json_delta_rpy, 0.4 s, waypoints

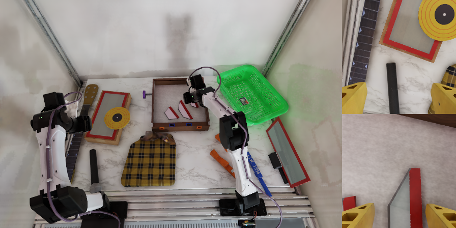R 577 -118 57, 54 15 -83, 27 -96 0, 51. L 295 389 251, 40 8 -91, 18 -98 -1, 60. Camera -104 1 986, 52 0 -85, -2 -100 -1

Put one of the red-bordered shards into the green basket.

{"right": {"position": {"x": -1.6, "y": -1.5, "z": -15.6}, "rotation": {"roll": -0.4, "pitch": 1.3, "yaw": 0.0}}, "left": {"position": {"x": -0.1, "y": -0.1, "z": 0.0}, "grip": 0.65}}
